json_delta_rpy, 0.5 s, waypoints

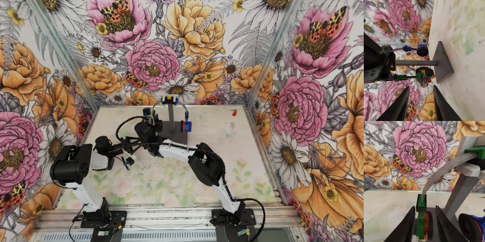R 441 89 235, 99 -4 -10, -3 -100 7, 40. L 348 172 125, 41 -91 -6, -6 4 -100, 45. Camera -140 -58 887, 64 -1 -77, -1 -100 0

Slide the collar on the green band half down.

{"right": {"position": {"x": -0.7, "y": 2.9, "z": -6.3}, "rotation": {"roll": 2.1, "pitch": 0.9, "yaw": -1.5}}, "left": {"position": {"x": -4.4, "y": 3.4, "z": -7.4}, "rotation": {"roll": 0.6, "pitch": -3.3, "yaw": 1.2}, "grip": 0.48}}
